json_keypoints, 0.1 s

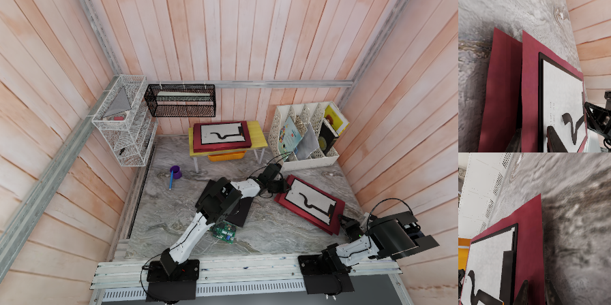R 184 -451 25, 89 10 -45, -35 -50 -79, 15. L 333 -227 47, 9 -85 -52, -34 -52 78, 22. Camera -104 103 896, 62 -4 -78, -4 -100 2
{"right": {"points": [77.2, -462.5, 79.6, 189.7, -442.2, 39.1, 177.4, -459.9, 11.4]}, "left": {"points": [321.8, -125.4, 108.9, 326.0, -238.3, 63.2, 340.4, -216.5, 30.1]}}

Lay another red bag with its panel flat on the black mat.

{"right": {"points": [77.3, -463.2, 79.8, 192.3, -439.2, 44.9, 174.8, -464.9, 5.6]}, "left": {"points": [320.9, -125.2, 109.0, 327.6, -237.2, 62.0, 340.9, -216.3, 30.9]}}
